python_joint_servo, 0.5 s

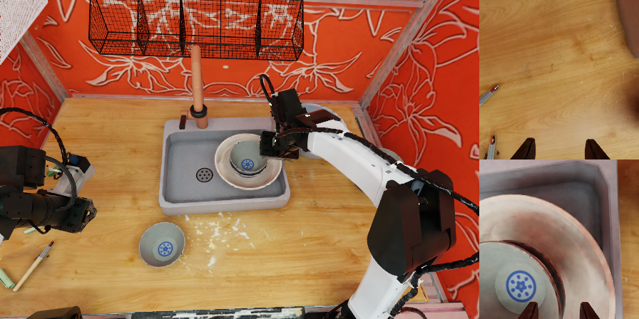R joints 21 109 88 -45 0 22, 429 -139 118, 39 16 -91, 1 -99 -17, 32. L joints 5 63 52 -58 7 19, 239 306 145, 37 -9 -93, -25 -97 0, 39. Camera 0 0 717, 56 -7 -83, -3 -100 7
right.servo_j([0.360, 1.897, 1.545, -0.777, -0.006, 0.391])
right.gripper.move(0.032)
left.servo_j([0.086, 1.100, 0.910, -1.015, 0.119, 0.324])
left.gripper.move(0.039)

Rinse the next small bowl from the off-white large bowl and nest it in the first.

right.servo_j([0.364, 1.906, 1.489, -0.709, -0.007, 0.396])
right.gripper.move(0.033)
left.gripper.move(0.038)
